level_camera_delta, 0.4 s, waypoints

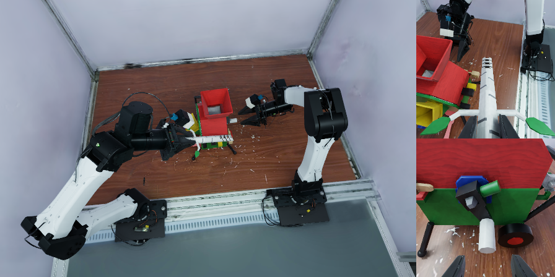R 125 841 532, -93 34 -13, -14 0 99, 41. L -68 625 322, 79 54 29, 34 1 -94, 19. Camera 936, -2 89 46, 100 2 0

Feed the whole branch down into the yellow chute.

R500500500500500500501 L462480499504497511487
